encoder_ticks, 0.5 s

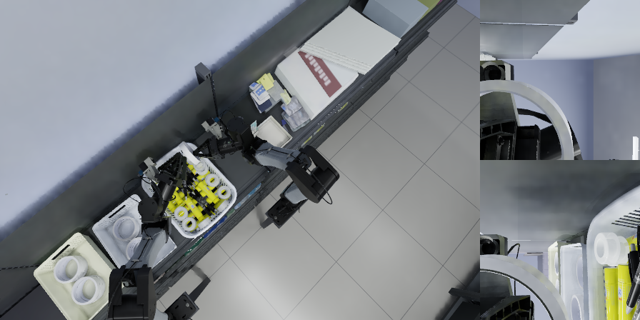R joints 4 84 34 31 -52 69, 353 -151 181, 52 83 -20, -2 -22 -98, 8. L joints -41 112 57 66 26 -99, 351 -94 249, 37 -91 17, 0 19 98, 51. Camera 23 -47 1083, 22 -21 -95, -68 -73 0
2094,3003,2437,2395,1453,2832,8,1582,3319,2699,2797,2348,920,51

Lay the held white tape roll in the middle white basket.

2100,3006,2444,2397,1443,2847,0,1561,3337,2744,2776,2313,909,52
